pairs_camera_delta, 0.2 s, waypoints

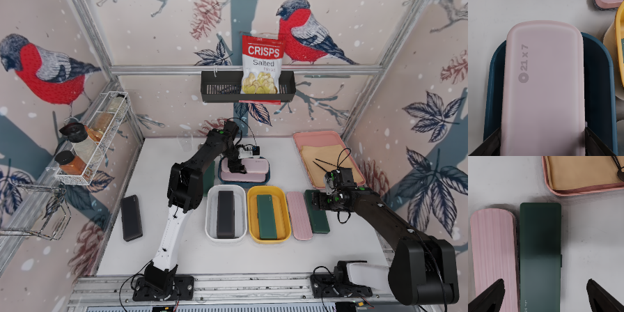R 370 195 869, 1 31 95, 100 5 -3, 88. L 46 40 982, 51 48 71, -3 84 -54, 74. Camera 882, 1 -64 -77

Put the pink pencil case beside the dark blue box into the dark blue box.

R: grip=+1 | L: position x=+0 y=+0 z=-2 rotation rx=+0.0 ry=+0.5 rz=+0.2 grip=-41
